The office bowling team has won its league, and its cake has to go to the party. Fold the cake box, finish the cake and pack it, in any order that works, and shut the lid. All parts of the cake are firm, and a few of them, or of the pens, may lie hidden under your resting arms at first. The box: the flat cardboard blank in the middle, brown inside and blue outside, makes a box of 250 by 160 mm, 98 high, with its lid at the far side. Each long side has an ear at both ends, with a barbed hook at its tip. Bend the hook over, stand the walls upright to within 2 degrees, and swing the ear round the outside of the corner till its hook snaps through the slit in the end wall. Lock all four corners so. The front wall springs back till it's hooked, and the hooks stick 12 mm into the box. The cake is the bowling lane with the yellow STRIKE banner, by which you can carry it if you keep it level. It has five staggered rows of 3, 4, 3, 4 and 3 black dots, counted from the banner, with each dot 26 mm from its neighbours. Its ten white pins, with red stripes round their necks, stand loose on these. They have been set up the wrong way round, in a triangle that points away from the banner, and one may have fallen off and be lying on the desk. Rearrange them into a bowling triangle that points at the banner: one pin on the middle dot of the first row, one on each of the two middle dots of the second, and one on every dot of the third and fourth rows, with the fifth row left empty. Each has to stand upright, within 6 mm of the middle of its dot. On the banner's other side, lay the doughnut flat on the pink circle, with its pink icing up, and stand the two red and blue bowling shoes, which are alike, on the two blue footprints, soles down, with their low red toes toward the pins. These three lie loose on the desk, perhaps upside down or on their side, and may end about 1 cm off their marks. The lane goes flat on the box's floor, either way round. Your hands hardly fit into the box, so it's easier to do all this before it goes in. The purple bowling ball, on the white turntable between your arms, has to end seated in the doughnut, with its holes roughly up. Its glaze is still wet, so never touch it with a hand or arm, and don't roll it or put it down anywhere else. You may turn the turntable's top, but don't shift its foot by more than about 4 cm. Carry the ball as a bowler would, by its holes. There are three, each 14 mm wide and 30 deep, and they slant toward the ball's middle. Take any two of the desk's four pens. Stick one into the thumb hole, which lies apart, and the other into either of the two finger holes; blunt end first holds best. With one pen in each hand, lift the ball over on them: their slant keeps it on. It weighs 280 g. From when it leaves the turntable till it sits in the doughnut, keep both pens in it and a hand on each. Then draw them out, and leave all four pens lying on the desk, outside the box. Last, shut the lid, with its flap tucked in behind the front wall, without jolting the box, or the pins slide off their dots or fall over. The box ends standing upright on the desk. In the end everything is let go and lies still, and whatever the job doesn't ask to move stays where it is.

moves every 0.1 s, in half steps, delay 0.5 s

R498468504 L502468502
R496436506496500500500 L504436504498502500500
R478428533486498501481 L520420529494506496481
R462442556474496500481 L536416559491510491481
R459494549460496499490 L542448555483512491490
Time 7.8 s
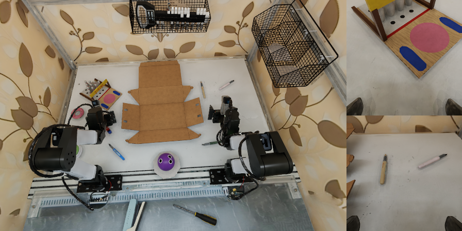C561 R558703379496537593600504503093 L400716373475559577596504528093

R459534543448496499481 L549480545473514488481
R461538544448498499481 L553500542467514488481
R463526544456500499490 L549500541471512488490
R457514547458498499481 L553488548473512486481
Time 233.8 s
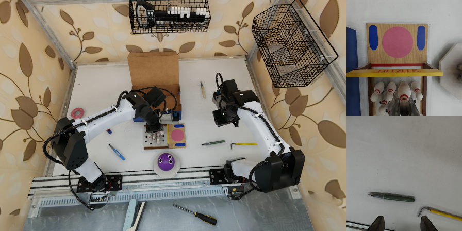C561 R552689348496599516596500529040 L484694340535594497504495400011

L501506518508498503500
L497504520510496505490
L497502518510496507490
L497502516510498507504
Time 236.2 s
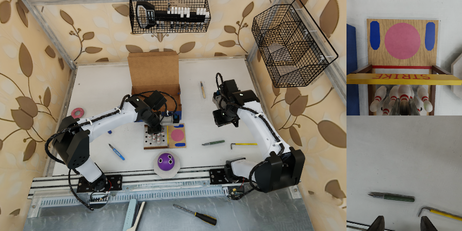C561 R552689348496599516596500529040 L484700342534594501506499400011

L502498506
L502498506
L500510506502500500490
L500520506
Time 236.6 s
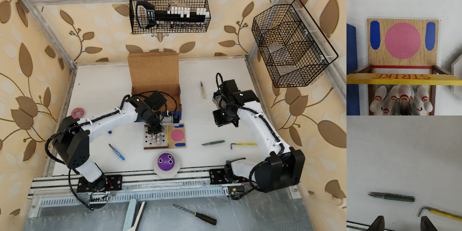C561 R552689348496599516596500529040 L484700342534594501506499400011

L500522506502500500504
L500522506
L501518508
L501518508504500500490
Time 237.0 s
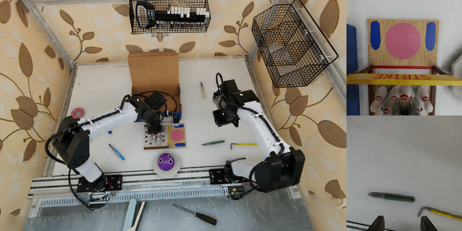C561 R552689348496599516596500529040 L484700342534594501506499400011

L501518508
L501518508504500500504
L501518508
L501514508
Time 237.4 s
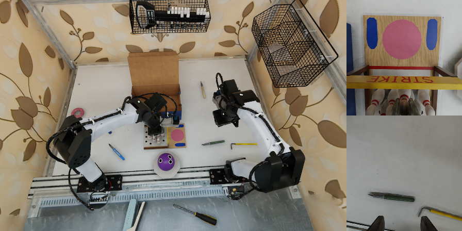C561 R552689348496599516596500529040 L484703342533594501506499400011

L501508508502500500490
L501504508
L501502508502500500504
L500500506
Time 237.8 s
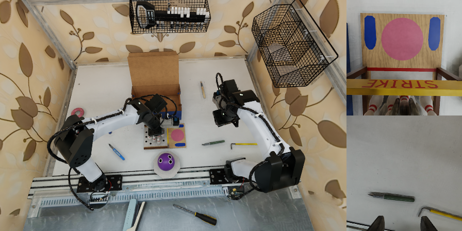C561 R552689348496599516596500529040 L484706342533594501506499400011

L500500506
L500500506502500500490
L500500506
L500500506502500500504
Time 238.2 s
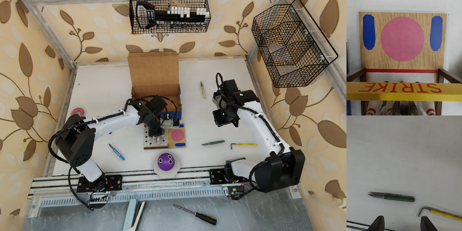C561 R552689348496599516596500529040 L484707342534594501506499400011

L502500506
L502500504
L500500504502500500490
L500498504
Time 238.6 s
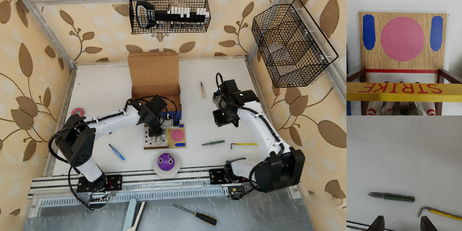C561 R552689348496599516596500529040 L484707342534594501506499400011

L500498504502500500504
hold
hold
L500502502502500500490
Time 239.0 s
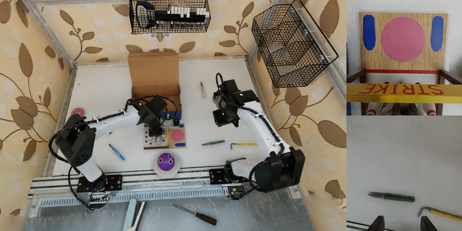C561 R552689348496599516596500529040 L484708342534594501506499400011

L500506502
L500506502502500500504
L498506500
L498504500500500502514
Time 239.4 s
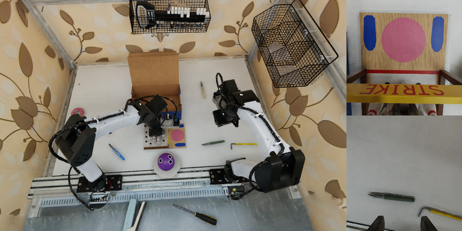C561 R552689348496599516596500529040 L484708342534594501506499400011

L498502500500500502509
L498502500500500502505
hold
hold
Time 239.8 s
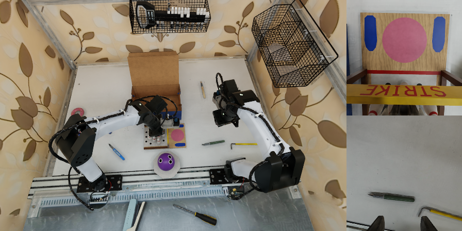C561 R552689348496599516596500529040 L484708342534594502506500400011

hold
hold
hold
hold
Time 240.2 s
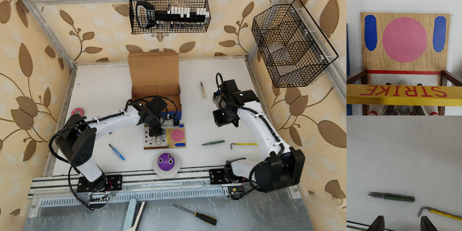C561 R552689348496599516596500529040 L484708343534594502506500400020

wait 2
L500476500
L498452500
L491428515500500506500
L482412533501500512500
L471426542501500518500
L457456539498500526500
L450486527494500530500
L457494515492502526500
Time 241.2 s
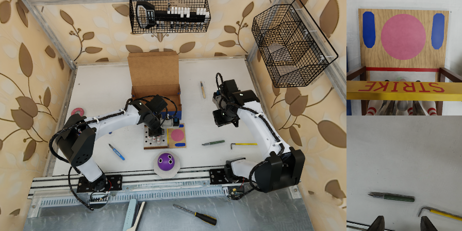C561 R552689348496599516596500529040 L484706342532595501506499400020

L470502506495502516500
L482506503497502510500
L490512499
L494516500
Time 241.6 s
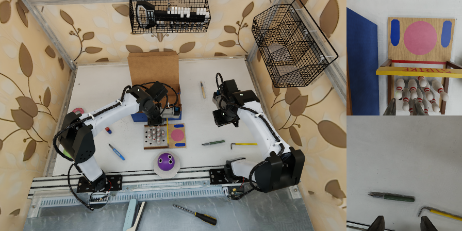C561 R552689348496599516596500529040 L482695350526596504507502400020

L494520500
L496522500
L496526500
L498518502
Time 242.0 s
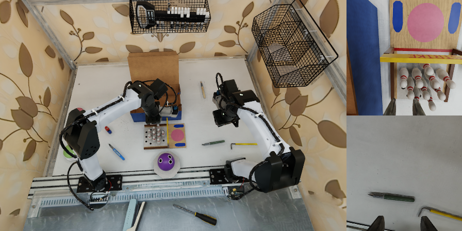C561 R552689348496599516596500529040 L478696352518598501507500400020

L498512502
L498508502
L498508502
L498508500
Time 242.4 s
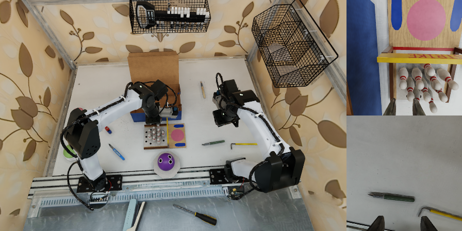C561 R552689348496599516596500529040 L478698352517599501507500400020

L498506500
L496506500
L496506500
L496506500
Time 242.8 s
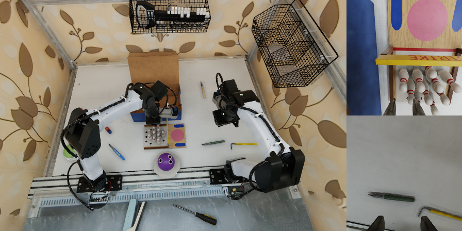C561 R552689348496599516596500529040 L478699352517599501507500400020

L496506500
L496506500
L496506500
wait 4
L498512502
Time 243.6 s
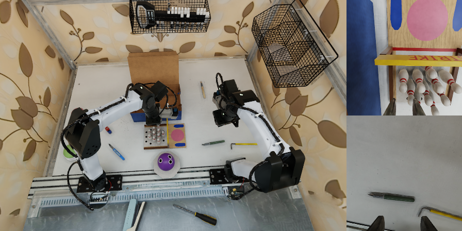C561 R552689348496599516596500529040 L478700352517599501506500400020

L498522502
L498526504
L502524504
L504520506
L504520504
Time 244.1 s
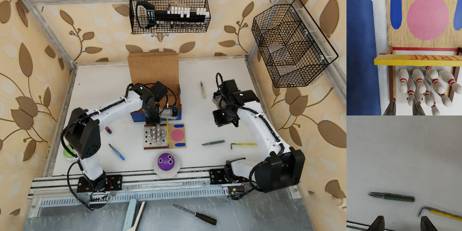C561 R552689348496599516596500529040 L478700352517599501506500400020

L504518504
L504518502
L504518502
L504514502
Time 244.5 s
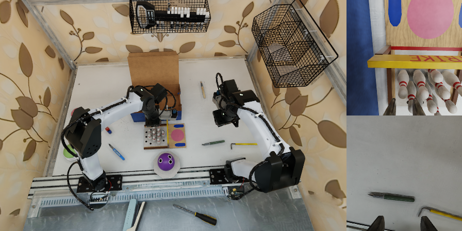C561 R552689348496599516596500529040 L477704352516599500506499400020

L504508502
L504504502
hold
hold
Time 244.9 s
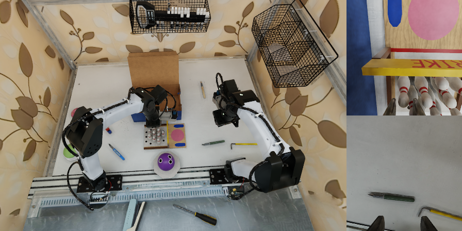C561 R552689348496599516596500529040 L477707352516599501506500400020

L500502500500500500487
L500502500500500500487
L500502500500500500494
hold
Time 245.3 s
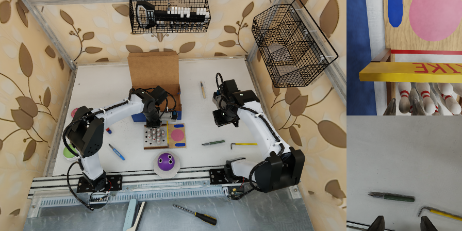C561 R552689348496599516596500529040 L477708352517599501506500400020

hold
hold
hold
hold
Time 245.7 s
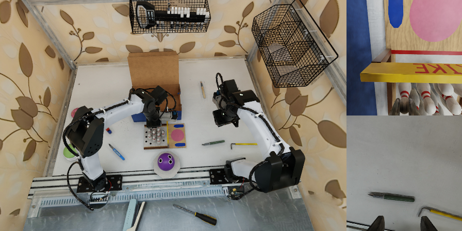C561 R552689348496599516596500529040 L477708352517599501506500400011

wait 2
L500476498
L500448498
L500422498
L500398500
L500388500
L492386493
L459408487500516500490
L431430483500528500490
L425450481500530500504
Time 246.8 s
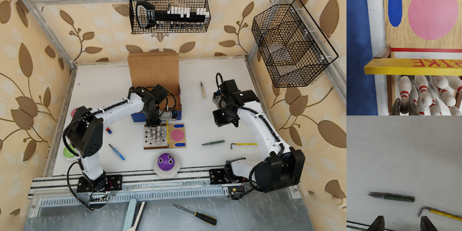C561 R552689348496599516596500529040 L477704352516599500506499400011

L445480478500528498500
L470506474498524498500
L483518477498520496490
L497514488501514492490
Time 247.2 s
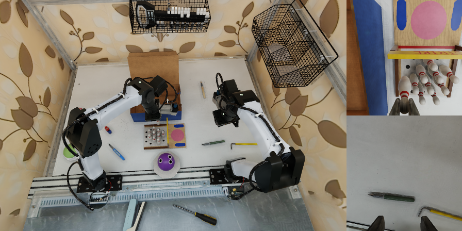C561 R552689348496599516596500529040 L476693354516599501504500400011

L506502498505508490504
L510494501505506488500
L512492499505504488500
L510492497503502490490
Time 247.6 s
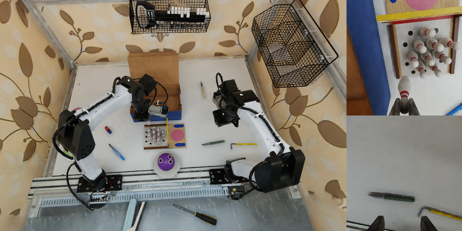C561 R552689348496599516596500529040 L466694352513599498493499400011

L510492497503502490490
L510492497503500490504
L510492497503500492500
L508486497503500492500
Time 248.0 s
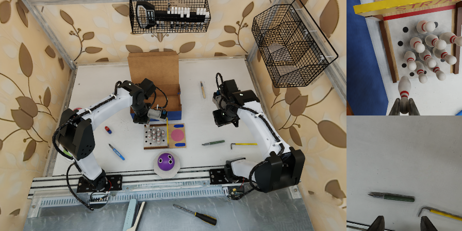C561 R552689348496599516596500529040 L465699352513599497489498401011

L510480497503500492490
L508478497501500492490
L508478495501500492490
L508478495501500492490
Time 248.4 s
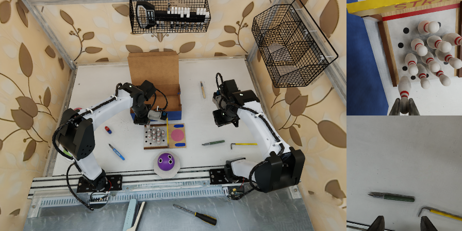C561 R552689348496599516596500529040 L465702352513599497488499401011

L506478494501500492490
L507478492500500494490
L507478492500500494490
L507478492500500494490
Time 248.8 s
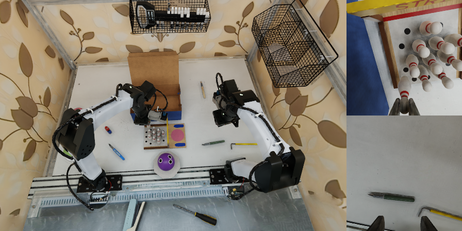C561 R552689348496599516596500529040 L465702352514599498488500401011

L507478492500500494490
L507478492500500494490
L507478492500500494490
L507478492500500494490
L504480494
L502486494
L502494496498500498504
L502496498498500500490
hold
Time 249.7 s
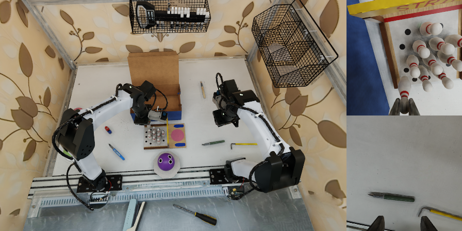C561 R552689348496599516596500529040 L465702352515599499488500401011

hold
L502496502
L502496502
L502496504
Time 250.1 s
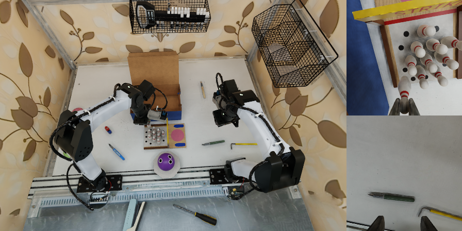C561 R552689348496599516596500529040 L466700352516599499488501401011

L504496504
L504496504
L504496504502500498504
L506508504
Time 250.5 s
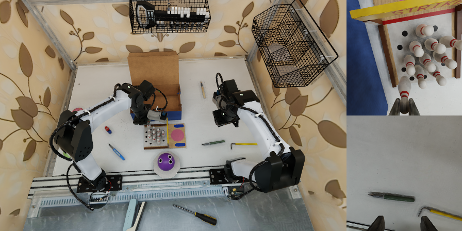C561 R552689348496599516596500529040 L465700351516599498488500401011

L508516505502500498490
L508520505
L506526502
L504530500
L504532500
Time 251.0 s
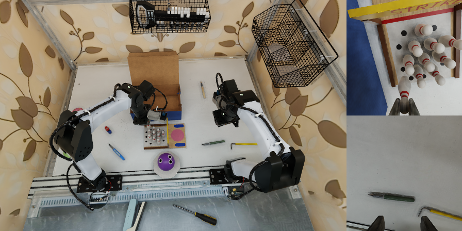C561 R552689348496599516596500529040 L465700351516599497488499401011

L504530500
L504530500
L504532500
L502530500
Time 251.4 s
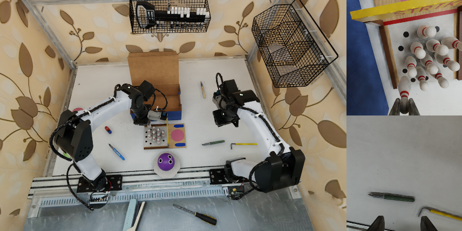C561 R552689348496599516596500529040 L466701352517599499488501401011

L502526500
L502524500
L502522498496500502504
L502522498
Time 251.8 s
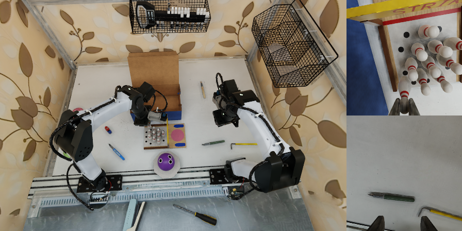C561 R552689348496599516596500529040 L466703352517599499488501401011

L502522498496500502490
L500522498
L500522498
L500522498
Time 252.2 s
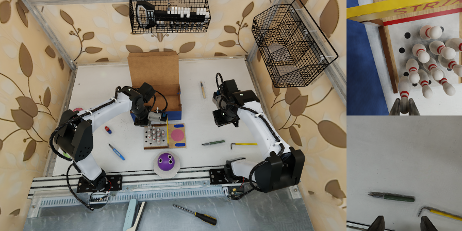C561 R552689348496599516596500529040 L466704352518598500488502401011

L500522498
L500522498
L500522498
L500516498
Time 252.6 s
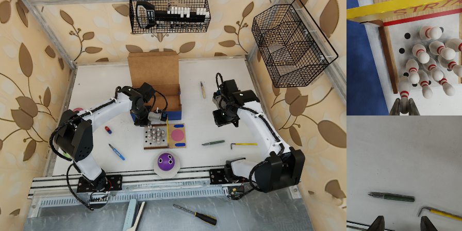C561 R552689348496599516596500529040 L466704352518598500488502401011

L500508500
L502502500500500500504
L502506500
L500510498500500500490
L500510498
L500508498
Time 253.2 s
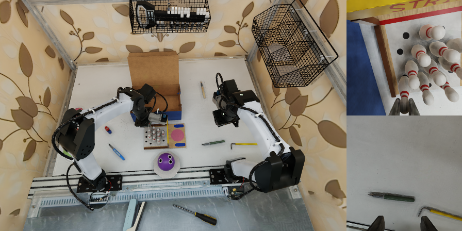C561 R552689348496599516596500529040 L466706352517599498488500401011

L502502500500500500514
L502502500500500500510
L502502500500500500507
hold
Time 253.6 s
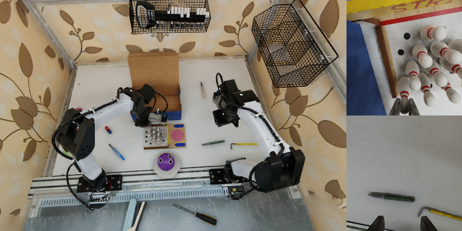C561 R552689348496599516596500529040 L466707352517599498488500401011

hold
hold
hold
hold
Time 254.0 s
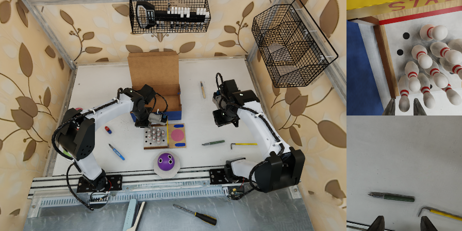C561 R552689348496599516596500529040 L466707352517599498488501401021

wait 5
L498478500
L498454498
L511436481498502496500
L526418468501504490500
L540422444499506484500
L545426431499508478500
L542436437499506478500
L536456438499504480500
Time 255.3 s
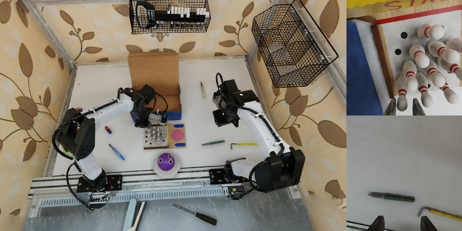C561 R552689348496599516596500529040 L466706351516599497488499401020

L528474444497502484500
L525484452497502484500
L524480468501500484500
L519488485503500486500
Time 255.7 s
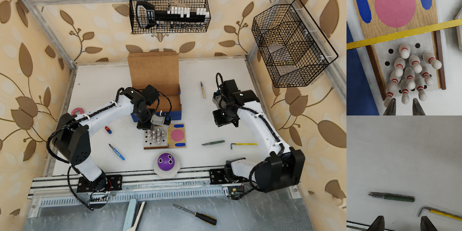C561 R552689348496599516596500529040 L473698343523597496483499401020

L514494497505498488500
L508498503505498490500
L506500504507500492500
L508498505507500492500
